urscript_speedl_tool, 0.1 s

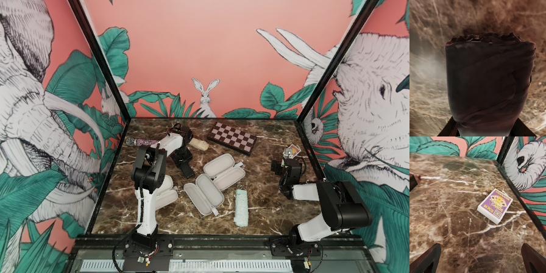R 437 821 504, 35 43 84, 94 -22 -28, 93. L -105 874 514, 0 100 1, 82 0 57, 48. Camera 894, 1 78 63, 100 -2 0

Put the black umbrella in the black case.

speedl(in_tool([0.000, 0.000, 0.000, 0.00, 0.00, 0.00]), a=5) # right
rq_move(0) # right
speedl(in_tool([-0.012, -0.016, -0.179, 0.04, -0.04, 0.01]), a=5) # left
rq_move(239) # left
